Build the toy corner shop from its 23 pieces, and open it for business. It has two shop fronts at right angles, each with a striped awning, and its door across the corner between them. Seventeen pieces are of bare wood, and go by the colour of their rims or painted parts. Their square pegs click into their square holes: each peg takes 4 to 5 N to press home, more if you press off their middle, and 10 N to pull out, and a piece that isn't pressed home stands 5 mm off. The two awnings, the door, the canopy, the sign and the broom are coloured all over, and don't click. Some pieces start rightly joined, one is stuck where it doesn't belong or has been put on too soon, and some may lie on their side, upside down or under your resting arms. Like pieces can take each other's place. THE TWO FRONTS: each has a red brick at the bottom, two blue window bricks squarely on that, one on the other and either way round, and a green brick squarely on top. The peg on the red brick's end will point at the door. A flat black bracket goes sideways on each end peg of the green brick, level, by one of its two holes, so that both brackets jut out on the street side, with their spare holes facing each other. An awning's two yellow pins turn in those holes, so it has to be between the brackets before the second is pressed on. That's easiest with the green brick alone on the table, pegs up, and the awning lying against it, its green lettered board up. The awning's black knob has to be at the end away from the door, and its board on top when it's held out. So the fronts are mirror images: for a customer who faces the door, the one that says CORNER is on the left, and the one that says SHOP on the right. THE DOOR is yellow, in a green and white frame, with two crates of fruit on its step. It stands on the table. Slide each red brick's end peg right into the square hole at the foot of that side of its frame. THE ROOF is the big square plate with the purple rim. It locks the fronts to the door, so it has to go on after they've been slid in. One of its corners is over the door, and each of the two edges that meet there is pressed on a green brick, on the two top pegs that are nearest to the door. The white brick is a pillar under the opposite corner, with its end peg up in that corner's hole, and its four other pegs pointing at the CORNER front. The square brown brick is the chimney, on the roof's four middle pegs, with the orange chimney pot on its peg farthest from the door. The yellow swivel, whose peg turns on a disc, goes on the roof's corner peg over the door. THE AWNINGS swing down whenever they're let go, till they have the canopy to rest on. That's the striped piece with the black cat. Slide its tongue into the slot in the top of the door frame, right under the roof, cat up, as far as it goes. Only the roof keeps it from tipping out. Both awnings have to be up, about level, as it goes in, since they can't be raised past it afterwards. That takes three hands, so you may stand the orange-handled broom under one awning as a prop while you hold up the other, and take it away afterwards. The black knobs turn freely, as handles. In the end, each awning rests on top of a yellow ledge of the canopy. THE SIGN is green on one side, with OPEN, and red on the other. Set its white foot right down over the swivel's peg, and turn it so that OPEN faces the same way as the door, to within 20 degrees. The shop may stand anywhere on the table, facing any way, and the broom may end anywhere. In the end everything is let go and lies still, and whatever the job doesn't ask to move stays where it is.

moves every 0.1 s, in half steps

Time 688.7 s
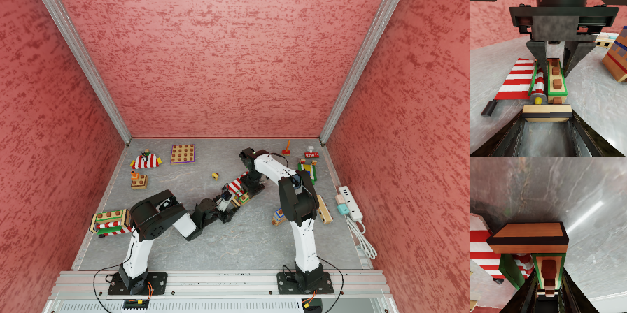C550 R519718370487599489565500424031 L503719362571534562565501424063

R507516495495500496490 L502504501
R507516495495500496490
R505518494495500496490
R505516494495500496490
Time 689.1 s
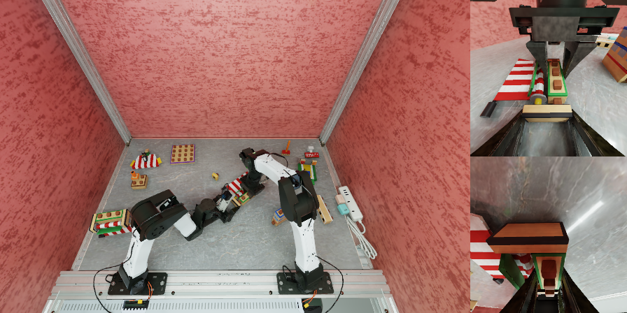C550 R519718370487599489565500424031 L503719362571533562565501424063

R505516494495500496490
R505516494495500496490
R505516494495500496490
R507518495495500496490
R507516495
R505516494495500496490
R505516494495498496490
R505518494495500496490
R507516495495500496490
R505516494495500496490
R505516494 L500502500
R505516494495500496490 L502502501
R507518495495500496490 L503502503
R507516495495500496490 L503502503
R505516494495500496490 L505502504
R505516494495500496490 L505502504
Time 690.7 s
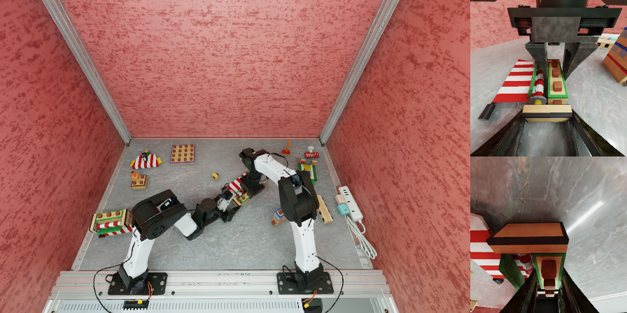C550 R519718370487599489565500424031 L504719363571533562565501424063

R505516494495500496490 L506502505
R505516494495500496490 L506502505
R505516494495500496490 L508502506
R507516495495500496490 L509502508
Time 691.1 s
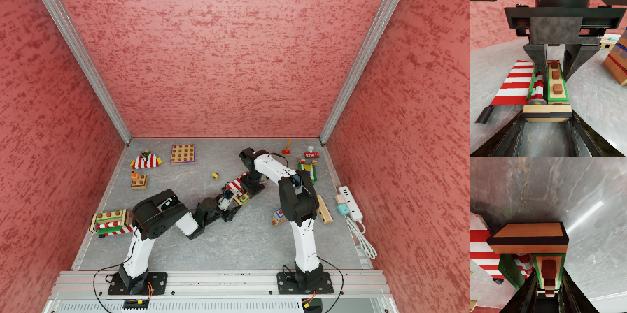C550 R519718370487599489565500424031 L505719363571533562565501424063

R507516495495500496490 L511502509
R505516494495500496490 L512502510
R505516494495500496490 L511502509
R505516494495500496490 L506502508
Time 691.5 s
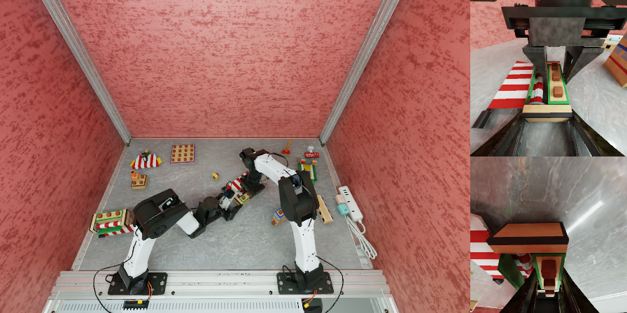C550 R519718370487599489565500424031 L506719364571533562565501424063

R505516494 L503502505
R505516494 L505502504
R505516494 L505502504
R505516494 L505502504
R505516494 L503502505
R507516495 L503502505
R505516494 L505502504
R505516494 L505502504
R505516494 L503502505
R505516494 L503502505
R505516494 L505502504
R505516494 L502502501499500502520
R505516494 L500500500499500502520
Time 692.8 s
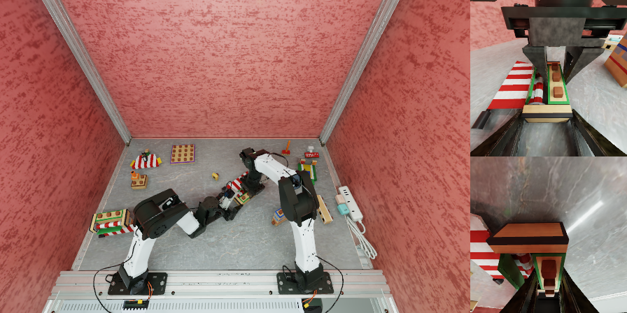C550 R519718370487599489565500424031 L506719364571533562565501424074

R505518494 L498500499499500502515
R505516494
R505516494
R505516494
R505516494
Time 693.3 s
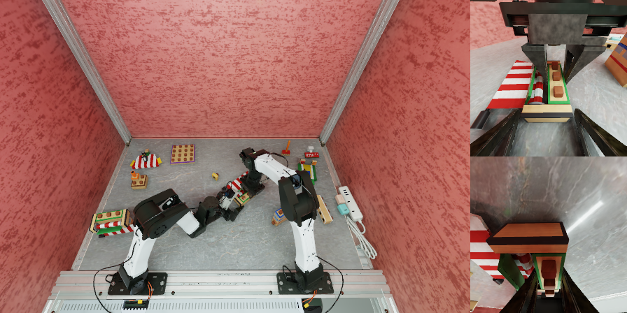C550 R519718370487599489565500424031 L506720364571534562565501424081

R505516494
R505516494
R505516494 L500496500
R505516494 L500494500
R505516494 L500494500
R505516494 L500494500
R505516494 L500494500
R505516494 L500492500
R505516494 L478482482
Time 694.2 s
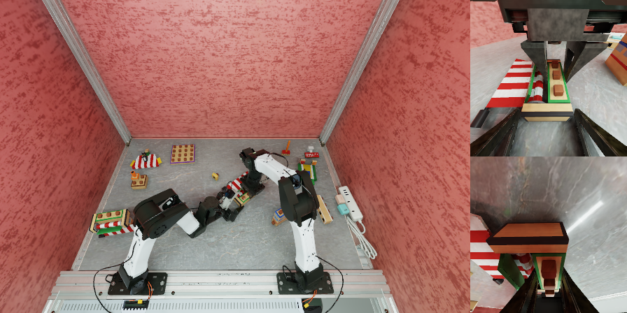C550 R519718370487599489565500424031 L506720364571535561565501424081

R505516494 L458472463
R505516494 L460468467
R505516494 L466442503499494502500
R505516494 L469430537495488506500
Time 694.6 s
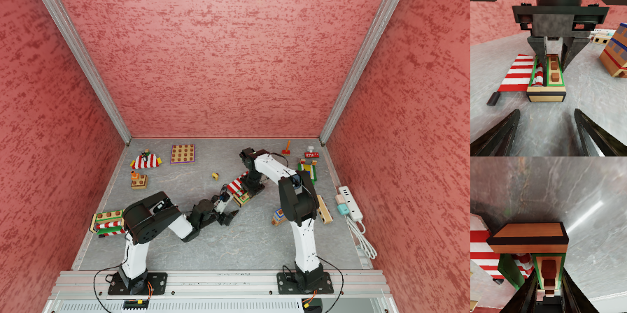C550 R519718370487599489565500424031 L500717359570538561566501425081

R507516495 L468440538491488511500
R505516494 L465444551488484514500
R505516494 L462460552481484520500
R505516494 L457462555475482526500
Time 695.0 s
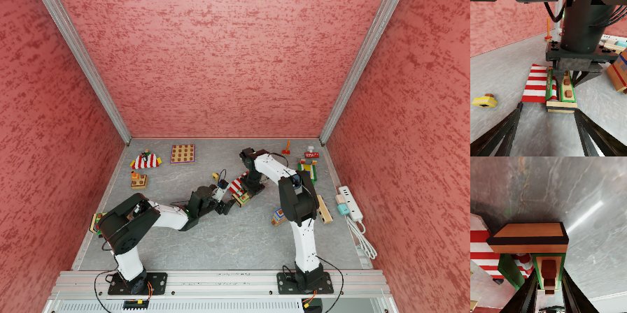C550 R519718370487599489565500424031 L497706367564544564571500429081

R505516494 L464472540481486520500
R505484494 L448454532476484522500
R505452494 L430442525473482527500
R505414494 L410412521470478527500
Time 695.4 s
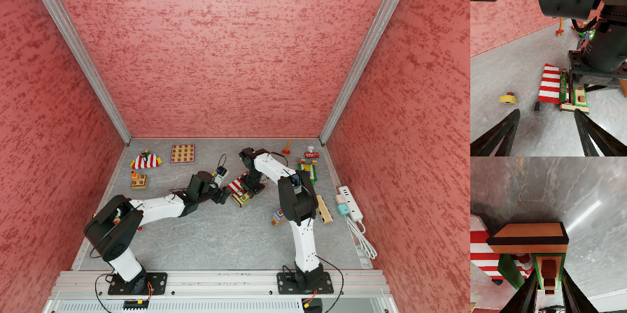C550 R519717369489599487565497424031 L491697374554556563576500435081

R504376495 L399388512474476525500
R503356500510492503490 L388404482470478527500
R509354495516486506490 L383426460464480527500
R520368485520474507490 L389454446464482527500
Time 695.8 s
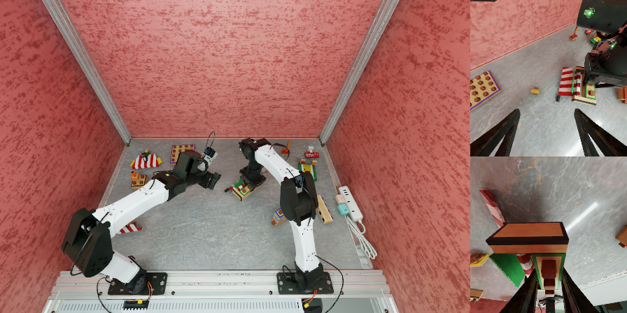C550 R519704371490599488567498426031 L477677375542565563583501444081

R526366488528464510490 L397468440467484524500
R521382494528470510490 L426488449475490518500
R524388499532464511490 L450512463484494513500
R526392500535458508490 L467526477491496508500
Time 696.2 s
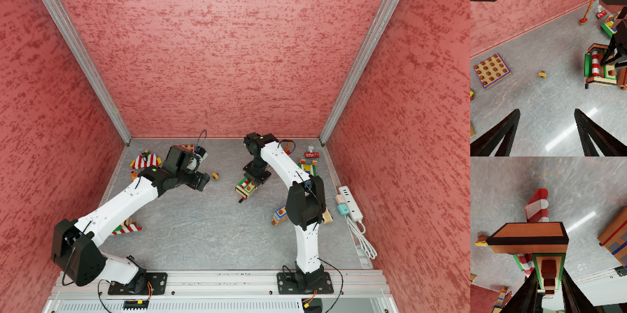C550 R523693369489599494578505437031 L468675369534575556585501447081

R530392499536450507490 L476522488495496506500
R534390494537448505490 L480512493
R536394491537446502490 L484496500
R539400488537444499490 L486494501
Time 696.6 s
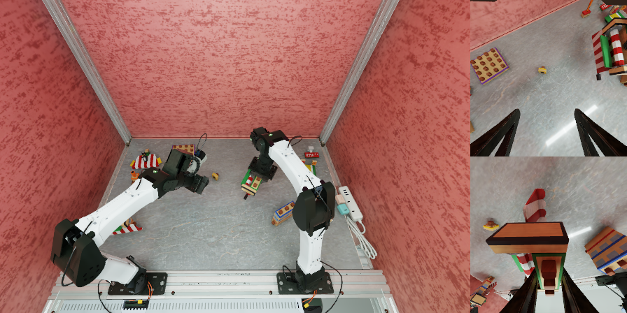C550 R527684369489599503590511458031 L467678368532577554585501448081

R538408485535442498490 L486494501
R538414482534442497490 L487494500
R538418482532442496490 L490494499
R538422482532442493490 L496498499
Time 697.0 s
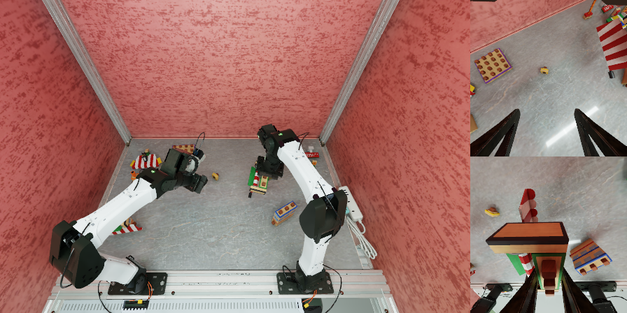C550 R533677368490599510598511483031 L465677368532577556586502449081

R538424482532440493490
R538426479532440490490
R539428478532440490490
R538430477530442489490
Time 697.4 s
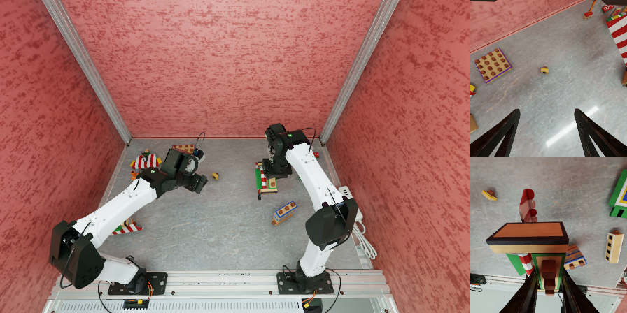C550 R539672365493599515599505511031 L465677368531577556586502449081

R536434478529442487490
R536436478529442487490
R536440475527440486490
R536442475526440485490
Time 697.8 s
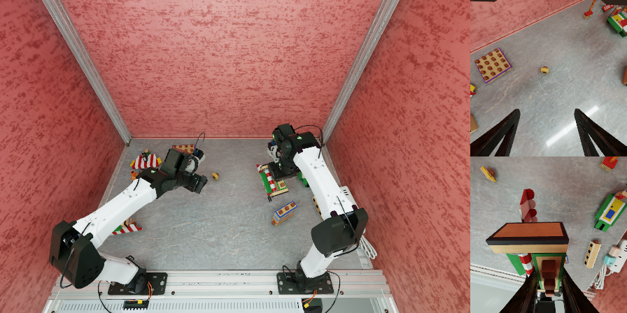C550 R545668362497598519593496537031 L465677368531577556586502449081

R535444474524440484490
R533448473524442484490
R534452471521442484490
R534454471520442483490
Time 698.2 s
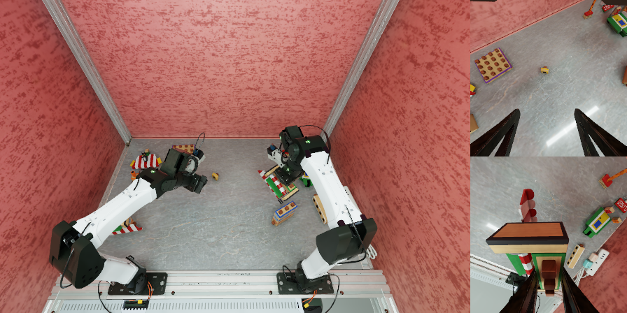C550 R551666358500598522579486560031 L465677368531577556586502449081

R533454473520442483490
R531458472518442481490
R530462470517442480490
R528466469515442482490
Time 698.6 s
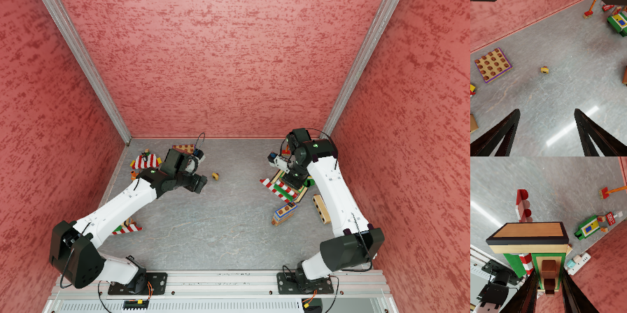C550 R556665355504597523559479578031 L465677368531577556586502449081

R528470469514442480490
R528472469511442481490
R527474471511442481490
R527476471508442481490
